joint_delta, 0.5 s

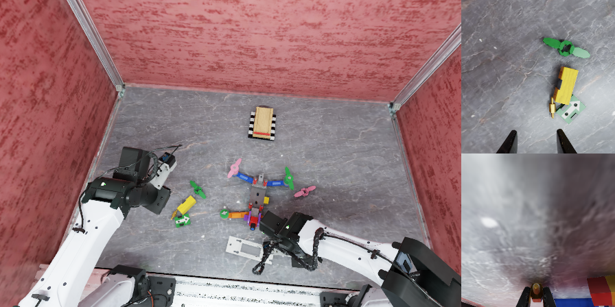R joints 55 97 49 -61 14 -33, 138 -176 17, 2 -39 -92, 100 1 1, 11. L joints -5 66 51 -55 7 18, 245 264 131, 32 -14 -94, -41 -91 -1, 34. Camera 25 54 827, 47 3 -88, 8 -100 1

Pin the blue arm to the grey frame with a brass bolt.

R494442582345482489489 L448457328663473423485
